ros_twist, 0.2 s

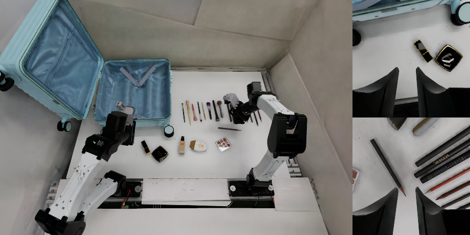R 343 -284 67, 20 38 -90, 85 -53 -3, 29. L 198 248 189, 66 -11 -74, -18 -98 -1, 28. Camera -168 40 965, 51 0 -86, -1 -100 0

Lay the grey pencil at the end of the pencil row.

right_twist: {linear: {x: -0.021, y: 0.033, z: -0.009}, angular: {x: 0.02, y: 0.01, z: 0.45}}
right_gripper: {position: 0.029}
left_twist: {linear: {x: 0.000, y: 0.000, z: 0.000}, angular: {x: 0.00, y: 0.00, z: 0.00}}
left_gripper: {position: 0.028}
